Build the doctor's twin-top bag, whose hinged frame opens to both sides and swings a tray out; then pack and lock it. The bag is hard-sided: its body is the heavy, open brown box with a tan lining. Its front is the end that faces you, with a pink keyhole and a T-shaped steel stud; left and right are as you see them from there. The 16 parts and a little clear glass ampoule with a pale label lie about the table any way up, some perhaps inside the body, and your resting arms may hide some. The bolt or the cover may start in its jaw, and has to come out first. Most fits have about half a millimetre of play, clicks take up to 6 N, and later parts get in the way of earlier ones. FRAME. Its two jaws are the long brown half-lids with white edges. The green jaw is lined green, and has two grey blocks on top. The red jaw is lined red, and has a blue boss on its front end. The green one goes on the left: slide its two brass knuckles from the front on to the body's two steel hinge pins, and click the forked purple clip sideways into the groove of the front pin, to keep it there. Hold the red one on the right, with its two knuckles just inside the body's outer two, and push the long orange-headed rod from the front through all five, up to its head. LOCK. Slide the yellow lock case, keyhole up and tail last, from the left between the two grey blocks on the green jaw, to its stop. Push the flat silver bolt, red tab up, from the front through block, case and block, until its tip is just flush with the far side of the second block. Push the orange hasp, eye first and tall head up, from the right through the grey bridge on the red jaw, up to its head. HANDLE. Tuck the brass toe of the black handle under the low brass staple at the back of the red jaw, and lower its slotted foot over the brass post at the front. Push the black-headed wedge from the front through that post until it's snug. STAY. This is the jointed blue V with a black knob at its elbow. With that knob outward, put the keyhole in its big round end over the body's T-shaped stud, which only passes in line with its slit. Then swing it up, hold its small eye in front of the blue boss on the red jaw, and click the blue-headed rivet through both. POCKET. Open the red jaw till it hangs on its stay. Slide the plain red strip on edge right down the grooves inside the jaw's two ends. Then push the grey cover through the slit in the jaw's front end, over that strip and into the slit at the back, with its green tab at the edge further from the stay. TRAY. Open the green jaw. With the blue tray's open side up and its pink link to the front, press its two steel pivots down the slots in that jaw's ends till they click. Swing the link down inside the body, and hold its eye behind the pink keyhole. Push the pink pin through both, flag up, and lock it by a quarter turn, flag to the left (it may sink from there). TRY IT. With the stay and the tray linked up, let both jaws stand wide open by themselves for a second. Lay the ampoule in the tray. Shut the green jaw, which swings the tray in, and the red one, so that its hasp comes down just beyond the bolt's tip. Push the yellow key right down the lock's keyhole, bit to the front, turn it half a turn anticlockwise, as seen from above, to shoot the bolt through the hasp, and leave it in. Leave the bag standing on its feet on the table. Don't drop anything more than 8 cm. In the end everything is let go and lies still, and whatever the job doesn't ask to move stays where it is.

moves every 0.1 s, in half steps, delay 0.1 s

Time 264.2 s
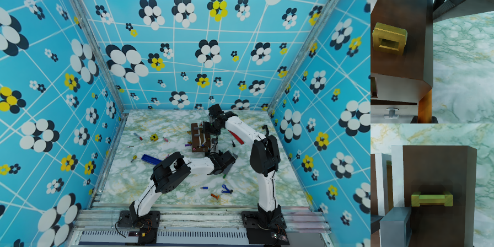C549 R530695394467589531594534504051 L536706370495551586600504504012

L498500504
hold
L497496509502498499490
L493492514505496497490
L489488524507492496490
L486484530508490495490
L487482528509490496490
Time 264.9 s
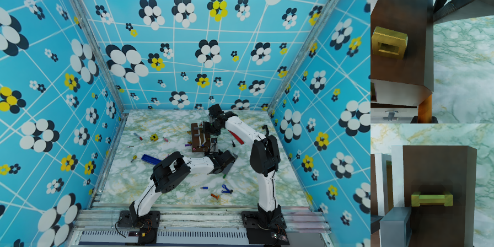C549 R530695394467589531594534504051 L535706371495552585600503504012

L487482528509490496490
L487482528509492496490
L491486523508494497490
L494490516505494497490
L496492512505496497490
L499492510
L502496506503498498490
L503498501502500499490
L503500498500502500490
L504500499
L504500499
L504500499
L504500499
L503500498
L504500499
L504500499
L504500499
L504500499
L504500499
L504500499
L504500499
hold
L502500499
R500502500
R497502499501500497490 L502500499500500500514
R494502499 L502500499500500500512
R493502497500500493490 L502500499500500500510
R492502498500500488490 L498514489495502503500
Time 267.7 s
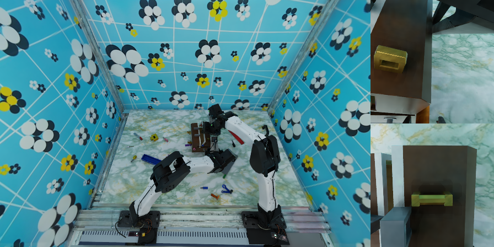C549 R530695394467589531594533504051 L536703373495549587600500505023

R492504498500500486490 L496518479494504506500
R492504498499500484490 L497516473494504506500
R492504498500500486490 L496512464494504506500
R493502500500500488490 L496510457494504506500
